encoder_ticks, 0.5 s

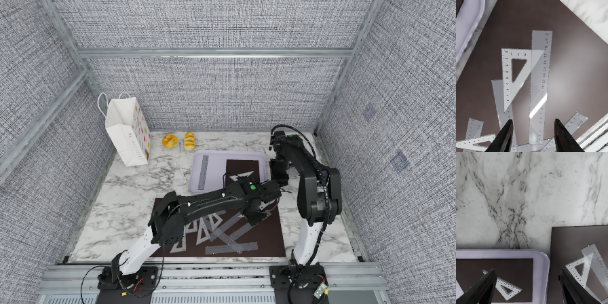R joints 6 109 88 -68 -1 99, 357 -265 91, -1 1 -100, -100 5 1, 69. L joints -67 135 124 -70 -3 -12, 199 -149 78, 10 -12 -99, -82 -57 -2, 43. Camera -126 -52 876, 64 0 -77, -1 -100 0
2115,3293,3050,1269,2036,3170,69,1282,3587,3454,1253,2016,1916,43

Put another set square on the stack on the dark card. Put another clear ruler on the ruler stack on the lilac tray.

2115,3290,3050,1271,2043,3166,70,1280,3611,3360,1360,2031,1928,44
